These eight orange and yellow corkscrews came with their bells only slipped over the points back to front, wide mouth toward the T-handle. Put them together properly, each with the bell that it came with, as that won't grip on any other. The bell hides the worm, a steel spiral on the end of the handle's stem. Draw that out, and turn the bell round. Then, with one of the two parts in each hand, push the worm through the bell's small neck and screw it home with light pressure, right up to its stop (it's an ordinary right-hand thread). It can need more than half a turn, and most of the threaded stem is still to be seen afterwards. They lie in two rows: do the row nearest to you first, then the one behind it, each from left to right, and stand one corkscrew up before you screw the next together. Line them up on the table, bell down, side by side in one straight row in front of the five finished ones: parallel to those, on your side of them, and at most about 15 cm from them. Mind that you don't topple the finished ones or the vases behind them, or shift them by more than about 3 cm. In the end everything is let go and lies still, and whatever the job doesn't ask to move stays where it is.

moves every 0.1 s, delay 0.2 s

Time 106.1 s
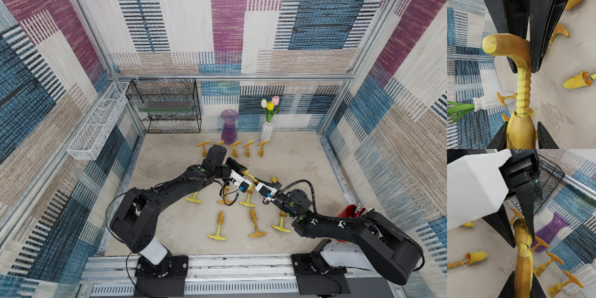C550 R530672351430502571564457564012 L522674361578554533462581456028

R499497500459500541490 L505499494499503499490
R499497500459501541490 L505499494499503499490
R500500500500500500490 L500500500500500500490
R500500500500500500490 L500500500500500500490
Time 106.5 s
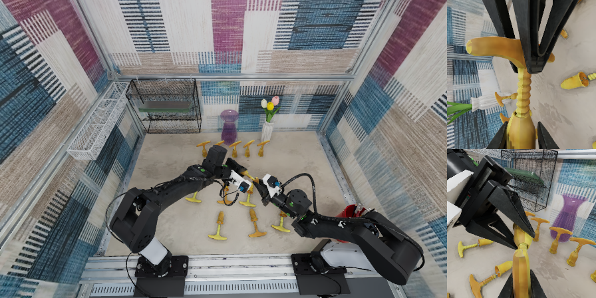C550 R530674350429504570570500572012 L522676359576557531461579453028

R501498501503500498490 L501497501
R501499501 L501498501
R501499501 L501498501
R501499501500501501508 L507491499497502491490
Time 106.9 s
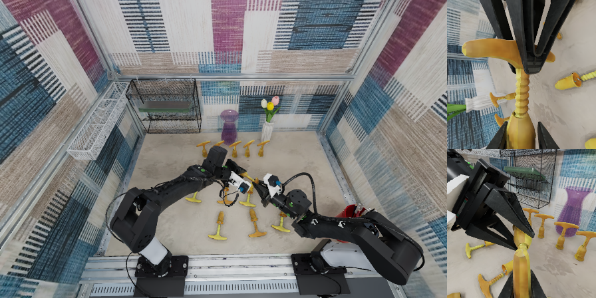C550 R530674350428504570570500572012 L522677359576557531460578452028

R501499501 L513485497493503483490
R501499501 L513489497485503473490
L513491497478504465490
L508502497478504468490
L503511497480503476490
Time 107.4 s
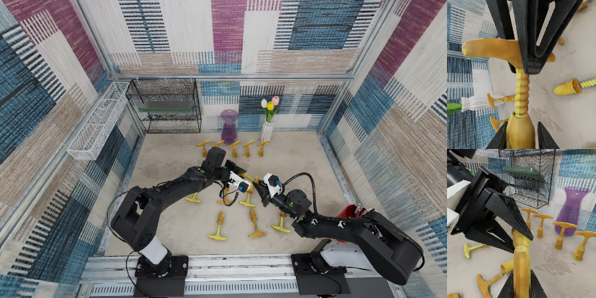C550 R530674350429504570571500571013 L522679359583550526472576442028

R499498500 L501504499487502484490
R499497500 L500499500493501491490
R499497500500500501490 L498496501497500495490
R499497500 L498496502499500497490
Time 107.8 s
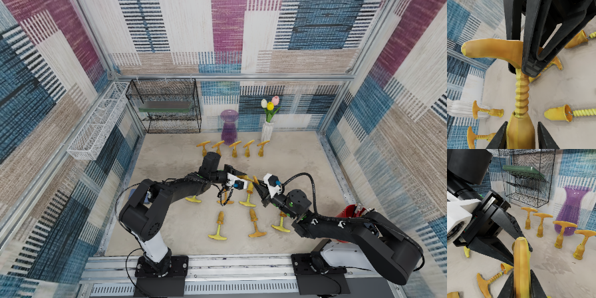C550 R530674350429505570570500571013 L524683358591538517484569429028

R499498500500500501489 L497496502
R500498500500500501489 L497496502
R500498500500500501489 L498496502
L498497502500500498517
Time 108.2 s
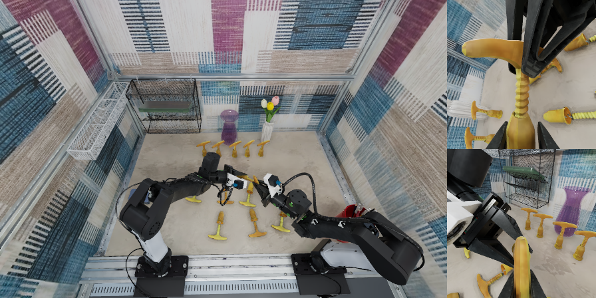C550 R530674350429504570570500571012 L524683358592537516485569429028

L498497503500499498517
L498498503500499499515
L497503504
R501501501 L496506504500497503500
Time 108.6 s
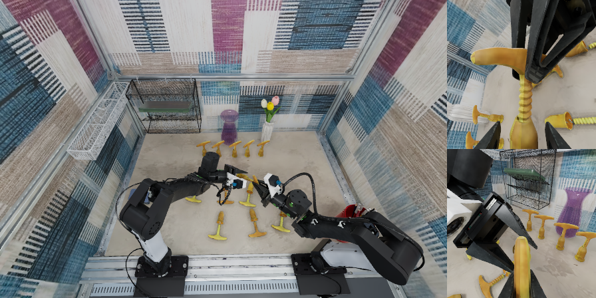C550 R530674350428504570570501572012 L525681357594533514486569429044

R501501501 L497506504500497503500
R502514501495501495490 L478505497493495505500
R504528501490502491490 L459504490485493506500
R515541503478507485490 L458506484475489508500
R526549505468511480490 L469504481469486508500
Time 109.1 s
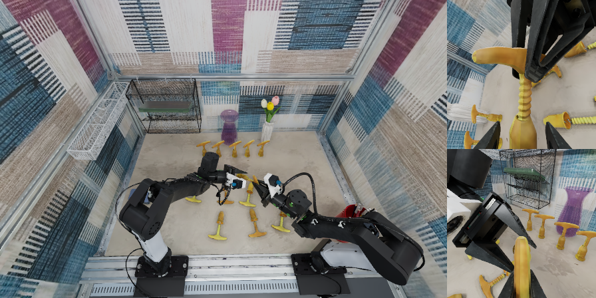C550 R530675350428505570570502572012 L522682356592535514486566426044

R541543511459519477490 L481513473459483510493
R553543515452526474490 L482524469452478513493
R563546518445531471490 L479527465447472517495
R570550515440534469490 L476525464445467520500
